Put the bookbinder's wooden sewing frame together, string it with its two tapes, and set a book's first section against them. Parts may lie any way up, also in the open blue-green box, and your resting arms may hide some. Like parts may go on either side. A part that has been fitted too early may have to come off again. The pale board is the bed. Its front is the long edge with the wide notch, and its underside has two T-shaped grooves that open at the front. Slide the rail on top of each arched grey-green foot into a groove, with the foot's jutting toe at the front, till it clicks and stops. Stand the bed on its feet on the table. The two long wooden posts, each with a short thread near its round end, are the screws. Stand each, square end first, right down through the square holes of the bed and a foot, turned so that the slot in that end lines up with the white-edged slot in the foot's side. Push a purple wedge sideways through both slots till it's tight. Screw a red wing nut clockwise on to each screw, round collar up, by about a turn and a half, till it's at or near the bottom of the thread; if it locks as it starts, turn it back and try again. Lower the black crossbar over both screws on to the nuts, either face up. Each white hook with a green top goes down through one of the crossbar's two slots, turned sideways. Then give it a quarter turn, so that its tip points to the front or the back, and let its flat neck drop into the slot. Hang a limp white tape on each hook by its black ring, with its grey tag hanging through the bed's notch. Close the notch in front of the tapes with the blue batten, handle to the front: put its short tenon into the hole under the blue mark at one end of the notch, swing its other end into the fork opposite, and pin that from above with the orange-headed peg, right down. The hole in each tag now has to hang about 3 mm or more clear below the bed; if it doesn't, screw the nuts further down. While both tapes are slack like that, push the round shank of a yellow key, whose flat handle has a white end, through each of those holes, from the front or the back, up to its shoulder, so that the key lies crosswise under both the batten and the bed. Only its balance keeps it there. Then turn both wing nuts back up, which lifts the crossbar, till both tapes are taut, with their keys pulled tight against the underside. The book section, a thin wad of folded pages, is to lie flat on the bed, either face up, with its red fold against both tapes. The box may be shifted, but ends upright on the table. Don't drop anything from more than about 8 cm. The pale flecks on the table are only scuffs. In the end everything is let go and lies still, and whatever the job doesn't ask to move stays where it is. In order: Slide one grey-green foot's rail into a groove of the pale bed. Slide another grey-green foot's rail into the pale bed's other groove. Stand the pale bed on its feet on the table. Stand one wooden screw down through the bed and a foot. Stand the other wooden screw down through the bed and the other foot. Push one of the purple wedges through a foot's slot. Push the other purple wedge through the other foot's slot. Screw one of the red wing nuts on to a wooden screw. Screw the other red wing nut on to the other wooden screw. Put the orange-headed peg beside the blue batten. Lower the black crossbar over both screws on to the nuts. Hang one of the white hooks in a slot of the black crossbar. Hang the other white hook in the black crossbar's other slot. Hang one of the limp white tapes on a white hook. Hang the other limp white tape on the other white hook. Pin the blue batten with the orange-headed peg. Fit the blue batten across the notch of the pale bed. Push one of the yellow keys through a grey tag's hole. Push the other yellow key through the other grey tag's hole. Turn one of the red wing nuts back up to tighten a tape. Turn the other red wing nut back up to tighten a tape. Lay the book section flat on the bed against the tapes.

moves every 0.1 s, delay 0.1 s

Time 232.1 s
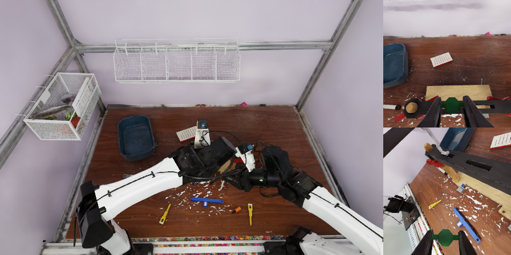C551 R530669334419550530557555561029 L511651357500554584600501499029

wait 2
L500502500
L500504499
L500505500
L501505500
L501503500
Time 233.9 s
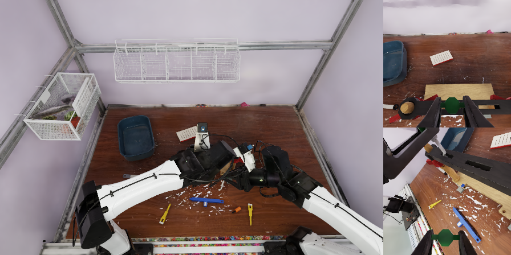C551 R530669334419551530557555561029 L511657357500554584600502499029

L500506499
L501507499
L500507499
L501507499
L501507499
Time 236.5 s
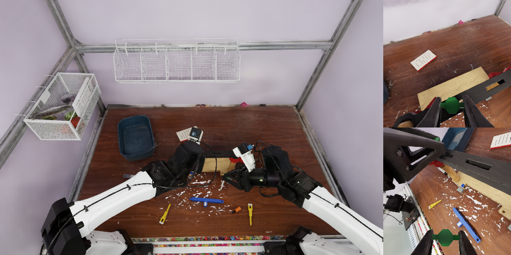C551 R530669334419551530557555561029 L508663357537554575590500456029

L511498499501523499490
L511498499501523499490
L511498498502523499490
L510498498502523499490
L510498498502523499490
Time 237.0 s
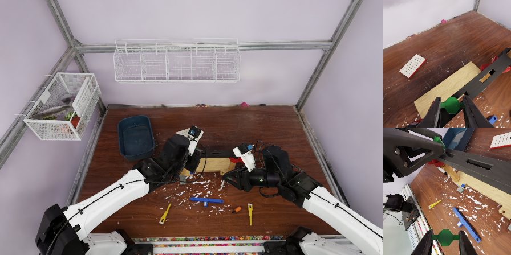C551 R530669334419551530557555561029 L508663357553555565577500437029

L510498498502524499490
L510498498502523499490
L510498498502523499490
L510498498502523499490
L510498499501524499490
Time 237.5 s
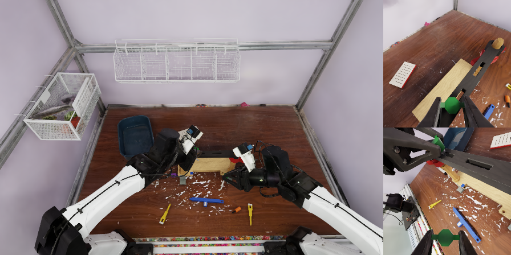C551 R530669334419551530557555561029 L508663356567554551561500421029

L509498499501524500490
L509498498501524500490
L508498498501523499490
L508498498501523499490
L507497498501523499490
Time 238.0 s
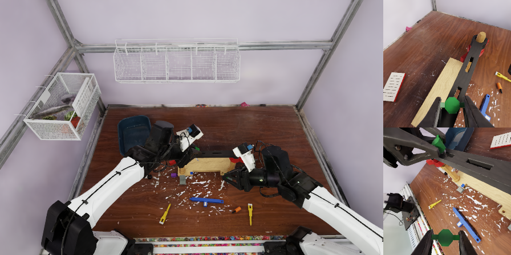C551 R530669334419551530557555561029 L508664356577554534541499409029

L507497498501523499490
L506498498501523499490
L505497498501522498490
L504497498501522498490
L504497498501522498490
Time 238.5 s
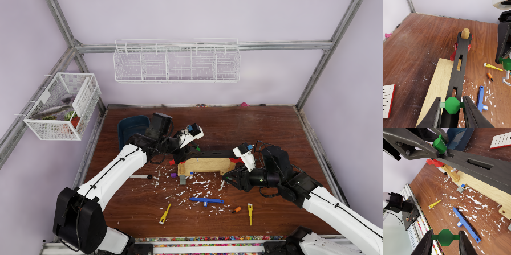C551 R530669334419551530557555561029 L509664356582555514518498402029

L503497498501522497490
L503497498501517497490
L503497498501512497490
L503497498501507497490
L503496500501505496490
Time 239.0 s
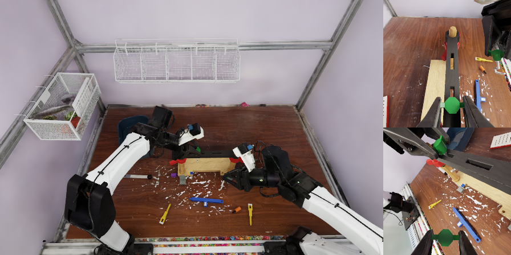C551 R530669334419551530557555561029 L509664355583556502503500400029

L503496500500504496490
L503496500499504496490
L503496501499503497490
L503497500499502498490
L502498500
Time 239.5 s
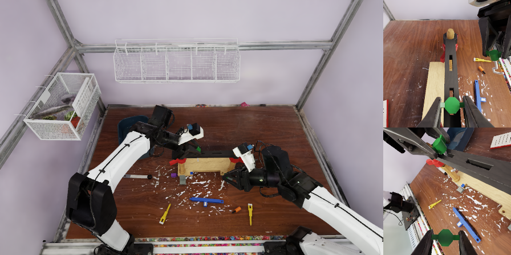C551 R530669334419551530557555561029 L509663355584554499499499400029

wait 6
L501502499
L503504498500501500490
L503505498
L503507498
L502509498
L502510498
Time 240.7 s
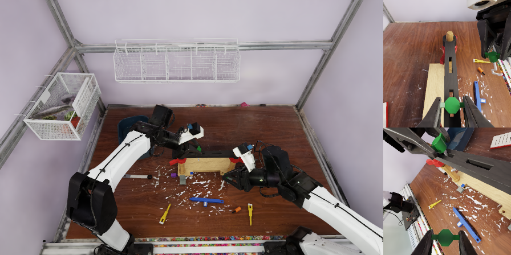C551 R530669334419551530557555561029 L509663355585553499499500400029

L501510499
L501509499
L501508499
L501508499
L501508499
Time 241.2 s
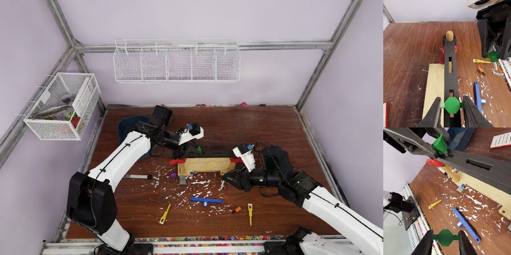C551 R530669334419551530557555561029 L510664355585552499498500400029

L500507499
L500505499
L500503499
L500502499
hold
